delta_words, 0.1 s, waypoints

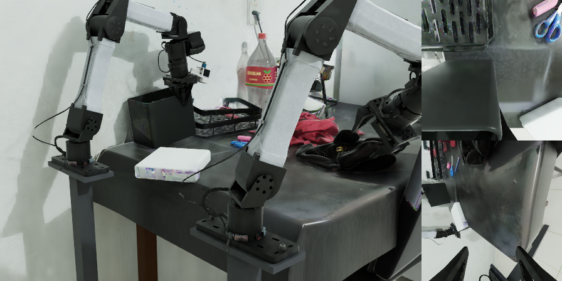R 328 256 1028, -38 69 62, 48 72 -50, 65. L -88 267 1588, 11 99 9, 64 0 -77, 4. Camera 401, 0 24 97, 100 0 0

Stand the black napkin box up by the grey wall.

R right 0 tipaway 1 close 1 L left 20 down 16 near 18 tipnear 5 ccw 1 tipleft 6 close 4
